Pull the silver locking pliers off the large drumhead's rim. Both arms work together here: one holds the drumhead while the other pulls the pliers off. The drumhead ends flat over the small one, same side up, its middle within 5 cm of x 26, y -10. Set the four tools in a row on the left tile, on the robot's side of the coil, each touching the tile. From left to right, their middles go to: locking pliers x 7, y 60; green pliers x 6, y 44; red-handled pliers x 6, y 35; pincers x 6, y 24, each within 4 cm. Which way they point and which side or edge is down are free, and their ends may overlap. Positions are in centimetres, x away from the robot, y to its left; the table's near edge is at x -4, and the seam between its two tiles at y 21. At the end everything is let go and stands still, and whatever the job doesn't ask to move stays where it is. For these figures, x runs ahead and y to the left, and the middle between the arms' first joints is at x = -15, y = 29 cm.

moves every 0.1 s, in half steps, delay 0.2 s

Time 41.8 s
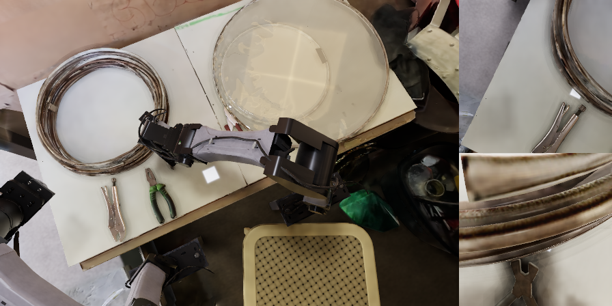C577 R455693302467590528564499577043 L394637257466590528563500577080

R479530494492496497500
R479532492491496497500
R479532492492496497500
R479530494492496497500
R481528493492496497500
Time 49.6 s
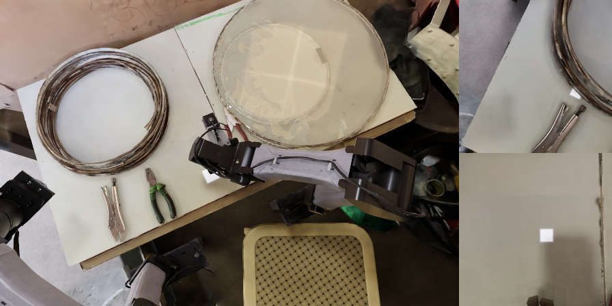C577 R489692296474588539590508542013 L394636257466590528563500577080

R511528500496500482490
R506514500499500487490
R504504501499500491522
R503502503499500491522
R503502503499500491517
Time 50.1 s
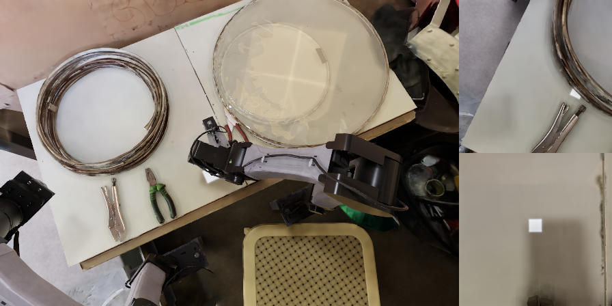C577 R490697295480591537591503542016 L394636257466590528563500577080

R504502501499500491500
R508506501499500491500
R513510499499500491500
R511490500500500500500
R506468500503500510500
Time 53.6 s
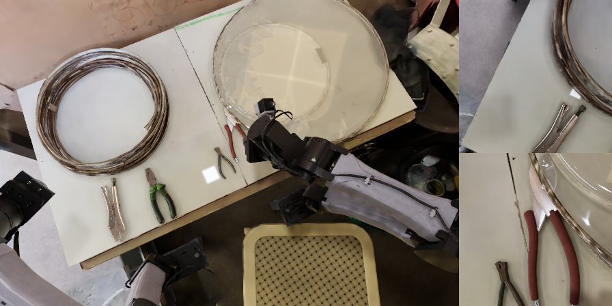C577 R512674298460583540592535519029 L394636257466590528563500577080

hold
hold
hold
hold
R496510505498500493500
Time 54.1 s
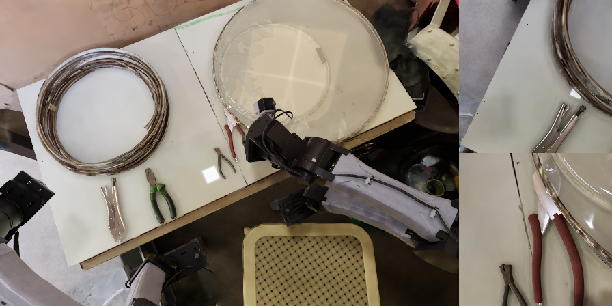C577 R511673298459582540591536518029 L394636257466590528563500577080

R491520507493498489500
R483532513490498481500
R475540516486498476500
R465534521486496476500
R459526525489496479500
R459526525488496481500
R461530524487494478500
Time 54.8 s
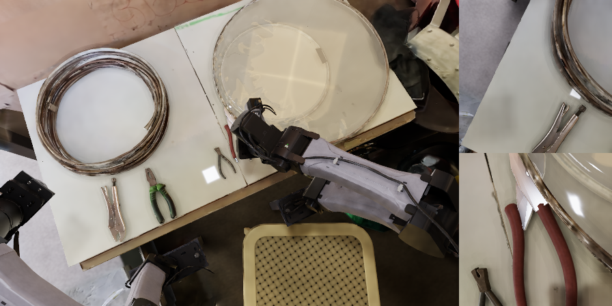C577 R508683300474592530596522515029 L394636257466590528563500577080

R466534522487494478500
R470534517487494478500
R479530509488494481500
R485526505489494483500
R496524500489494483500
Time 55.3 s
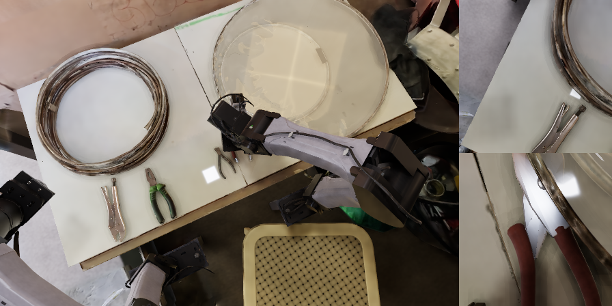C577 R502691304486597522598511514029 L394636257466590528563500577080

R499524497489494483500
R502518494490494486500
R505518493490494486500
R505516493492494486500
R504518495490494486500
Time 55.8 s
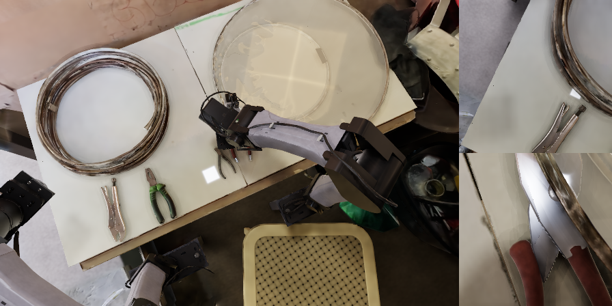C577 R501695305491598519599507513029 L394636257466590528563500577080

R504520495490494486500
R504520495490494486500
R505520493490492486500
R505514493492492486500
R507514492491494488500
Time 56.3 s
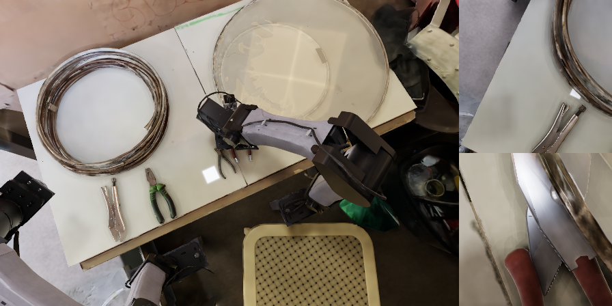C577 R500698306495598516599503513029 L394636257466590528563500577080

R510514491491494488500
R510514491493494489500
R510514491493494489500
R510514489491494488500
R510514491493494489500
R510512491495496492500
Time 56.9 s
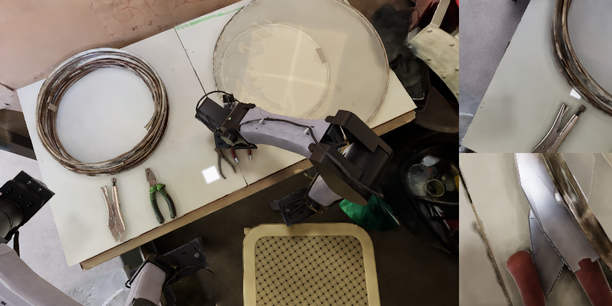C577 R500698306496599515599502514029 L394636257466590528563500577080

R510512491496496492500
R510512491496496494500
R507512492496496494500
R507512492496498494500
R507512492496498494500
R507512492496498494500
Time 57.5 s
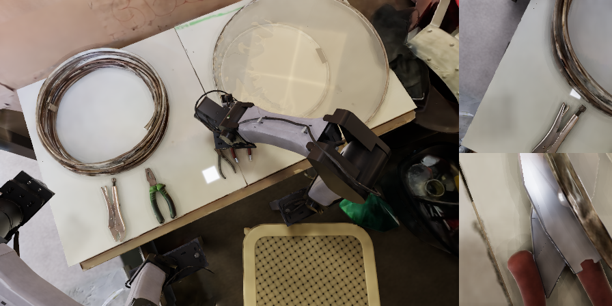C577 R500698306497599515599501515029 L394636257466590528563500577080

R507512492498498495500
R507512492498498495500
R507512492496498494500
R509512493496498494500
R509512493496498494500
R504504495499498497500
R501498496500498500500
R503498497500498500471
R503498497500498500471
R503498497500500500485
R504498495500502500485
R504498495500502500485
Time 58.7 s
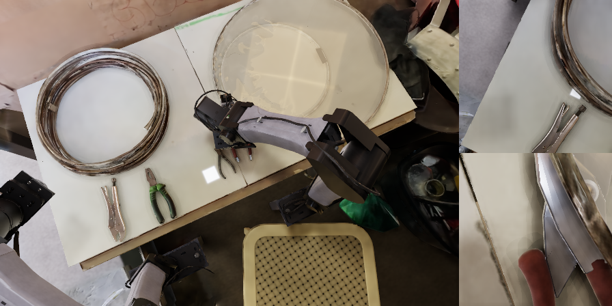C577 R500698306497599515599501517015 L394636257466590528563500577081

R505498491500494500490
R506498485500486500490
R508498477498474499490
R509496469498462499490
R509496463498454499490
R508494460498450499490
R506488460498448499490
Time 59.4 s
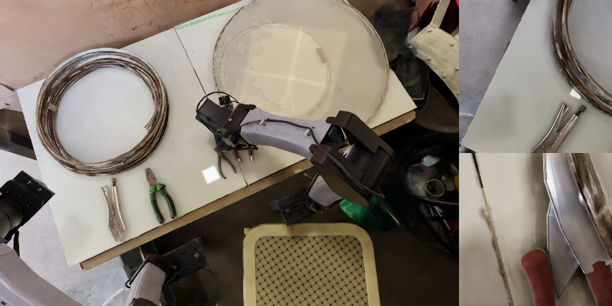C577 R501698303495599515595500532015 L394636257466590528563500577081

R506484462499448502490
R504462467506462513490
R501440475511474523490
R495422485517486530490
R488416493520492533490
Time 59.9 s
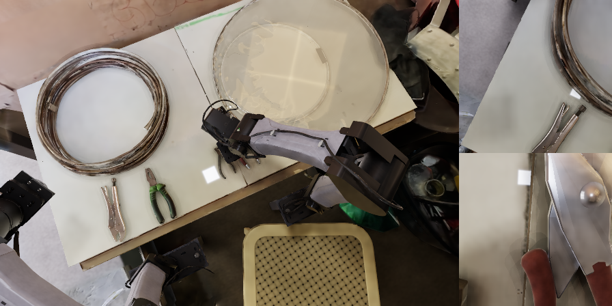C577 R504694297488598514585503552015 L394636257466590528563500577081

R489432496518494528490
R493448495513496522490
R494466498508496514490
R494476500507498509490
R491480501505498508490
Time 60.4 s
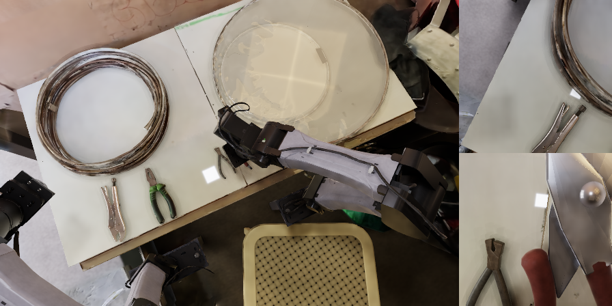C577 R503686296476595520584510554015 L394636257466590528563500577081

R490480503505498508490
R490478505505498508490
R490478505505498508490
R490480503505498508490
R492484504504498506490
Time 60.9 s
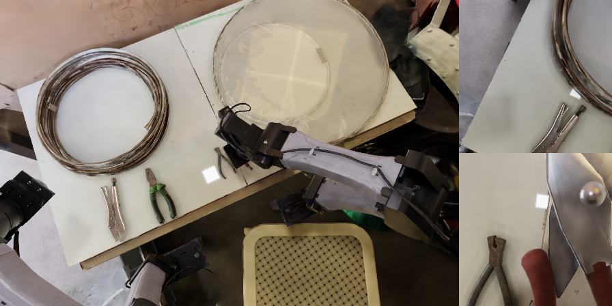C577 R503685295474594521583511554015 L394636257466590528563500577081

R492490504
R495496502
R495496502
R495496502
R494496504
R494496504
R494496504
R494496504
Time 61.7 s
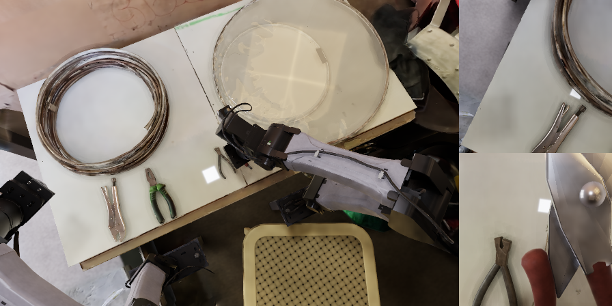C577 R502683295472594522582511555015 L394636257466590528563500577081

R494496504
R494496504
R497496503
R497498503
R497498503
R497498503
R474496488497504501490
R452496474496508500490
R433496461492512499490
R434500459492520499490
R443500464492526497490
R447502464491528495490
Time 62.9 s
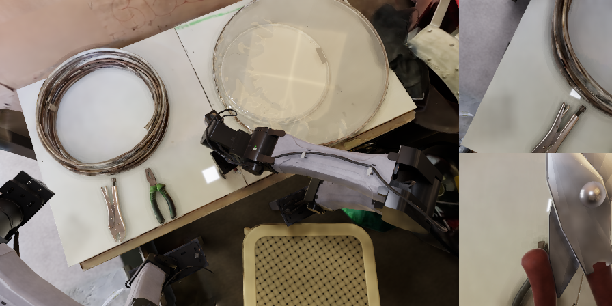C577 R489681288470594518581515557015 L394636257466590528563500577081

R449502464492530493490
R453506466491528490490
R458508463491528490490
R458510463491528488490
R462510465491528488490
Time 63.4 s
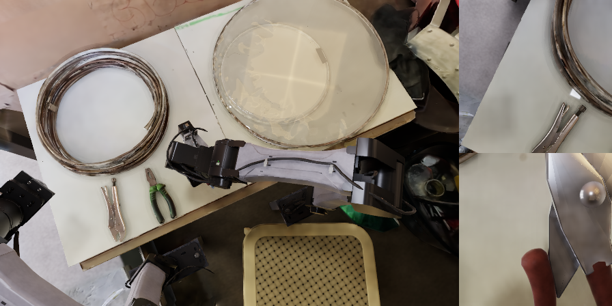C577 R474679280469594515585520549015 L394636257466590528563500577081

R478530468492526480490
R499552474493524472490
R526568486497520467490
R546574496500516464490
R550562503501512468490
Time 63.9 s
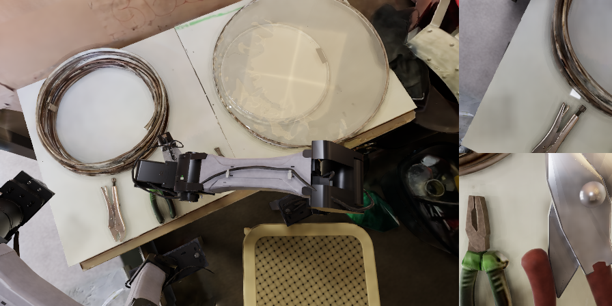C577 R463684272475596512590518540015 L394636257466590528563500577081

R545554506502510471490
R540552506504508472490
R538554507504508472490
R536550507503508474490
R534546506505508474490
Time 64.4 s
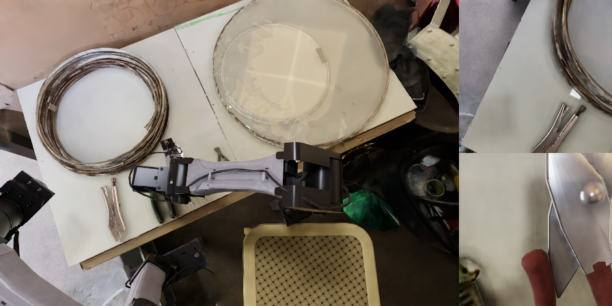C577 R465691272484598511592511538015 L394636257466590528563500577081

R534534506504506478490
R534524506505506481490
R536516507504506482518
R536516507504506482518
R536516507504506482515
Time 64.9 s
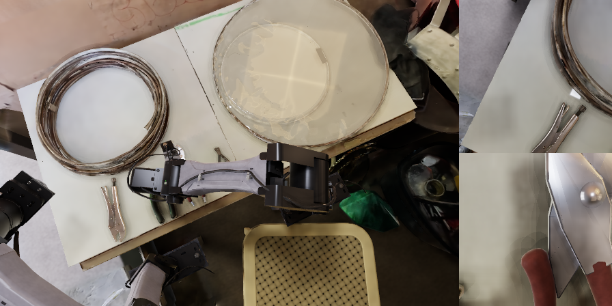C577 R464695272487599511592508538016 L394636257466590528563500577081

R541520504504506482500
R542522503502506482500
R538522501502504484500
R532498499501502492500
R524474498501500503500
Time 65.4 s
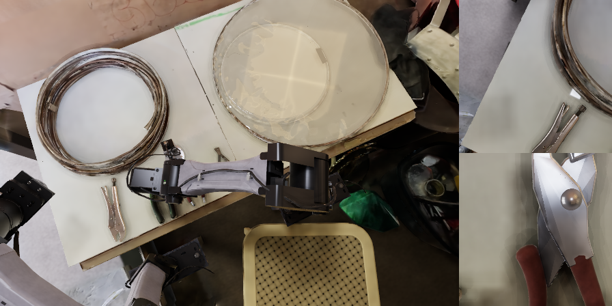C577 R466695273490599514593504536031 L394636257466590528563500577081

R518440498501500515500
R515410499499500525500
R512380507504500529500
R516366514509498529500
R538376531518496515537
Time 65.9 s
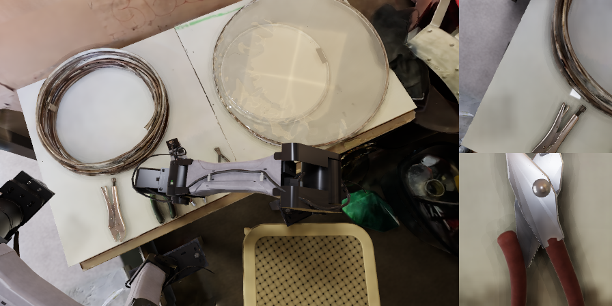C577 R469684273482597515593511536031 L394636257466590528563500577081

R552384543523494500537
R556388550528492493519
R557388555529492491500
R554402550526492493500
R548416543521492495500
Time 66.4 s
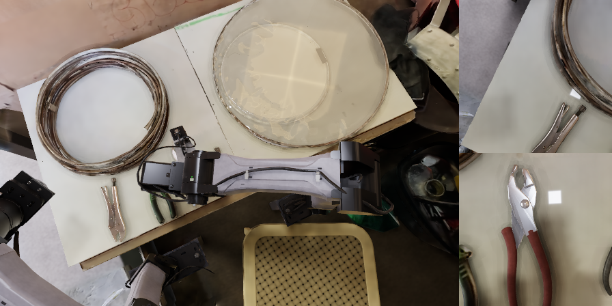C577 R477666279484595527592505538068 L394636257466590528563500577081

R532440529515492499500
R518456520510494502500
R508466514507496505500
R500466511505496508500
R497466509503496510500
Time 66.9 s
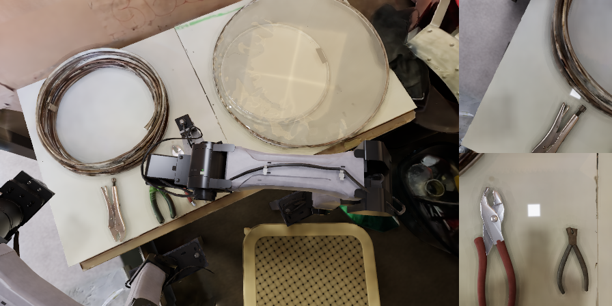C577 R483661282489594533592497540068 L394636257466590528563500577081

R495466509502496511500
R497470509503498510500
R498480506502498507500
R497492503
hold
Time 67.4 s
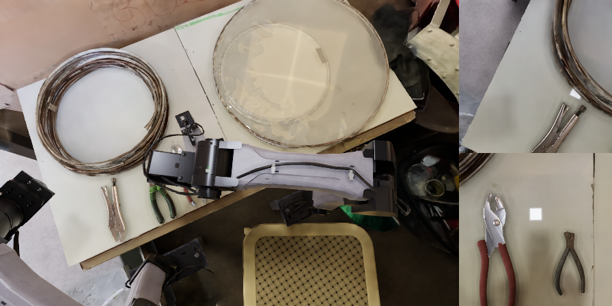C577 R482657283484593534591500541068 L394636257466590528563500577081

hold
hold
hold
hold
hold
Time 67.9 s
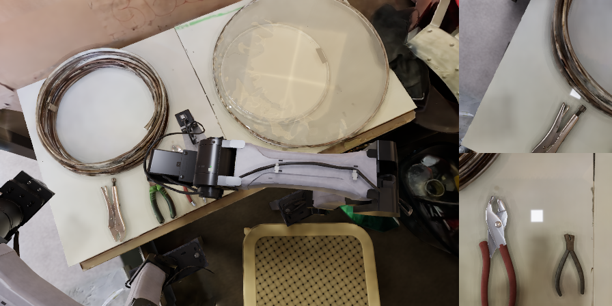C577 R482657284484593534591500542068 L394636257466590528563500577081

hold
hold
hold
hold
hold
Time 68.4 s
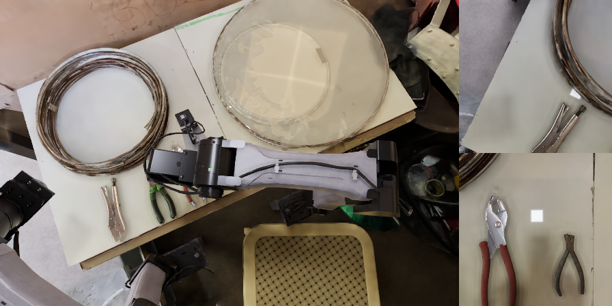C577 R482657284484593534591500542068 L394636257466590528563500577081

hold
hold
hold
hold
hold
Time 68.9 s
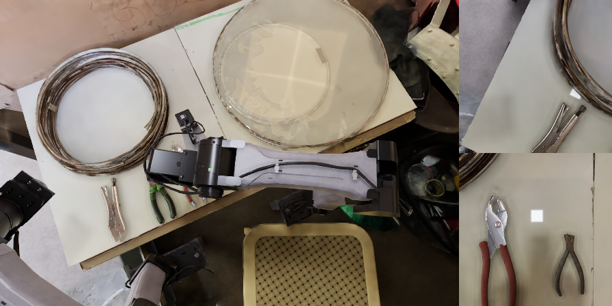C577 R482657284484593534591500542068 L394636257466590528563500577081

done
